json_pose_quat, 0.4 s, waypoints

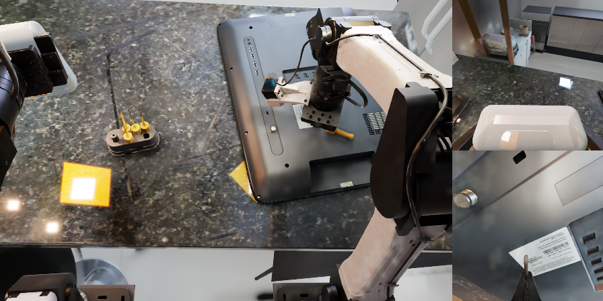R 343 -224 65, -4 -11 -99, 94 -35 0, 2. L 349 271 279, 90 19 -40, 22 -98 2, 89. Camera 3 -6 716, 39 -5 -92, -1 -100 5
{"right": {"position": [0.343, -0.224, 0.065], "rotation": [0.032, 0.820, 0.569, -0.049], "gripper": 0.002}, "left": {"position": [0.349, 0.271, 0.279], "rotation": [0.051, -0.831, -0.096, -0.546], "gripper": 0.089}}

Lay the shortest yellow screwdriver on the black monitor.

{"right": {"position": [0.343, -0.223, 0.065], "rotation": [0.031, 0.820, 0.569, -0.048], "gripper": 0.026}, "left": {"gripper": 0.049}}
